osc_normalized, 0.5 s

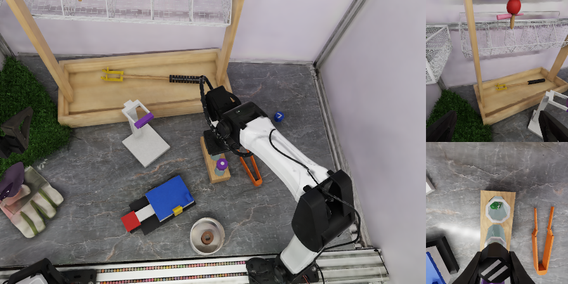R 346 -129 116, 21 4 -98, 25 -97 1, 31. L 326 333 346, 95 -25 -17, -25 -97 -1, 90. Camera 5 -6 865, 42 -13 -90, -6 -99 11

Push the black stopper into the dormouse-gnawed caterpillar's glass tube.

[-0.001, 0.001, -0.064, 0.000, 0.000, 0.000, 0.56, 0.000, 0.000, 0.000, 0.000, 0.000, 0.000, -1.00]
